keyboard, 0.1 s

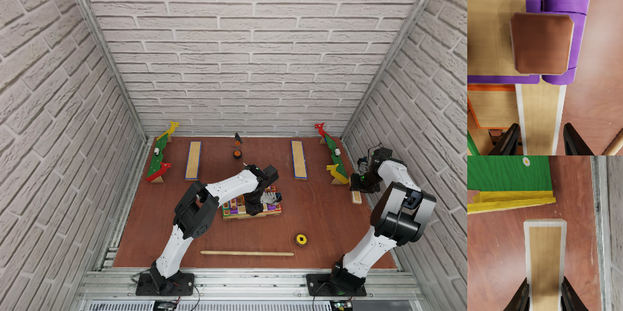R 541 811 470, 4 98 19, 98 0 -20, 31. L 81 840 392, 1 100 0, 11 -1 -99, 44. Camera 903, 0 78 63, 100 0 0

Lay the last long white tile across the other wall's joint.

R> x31
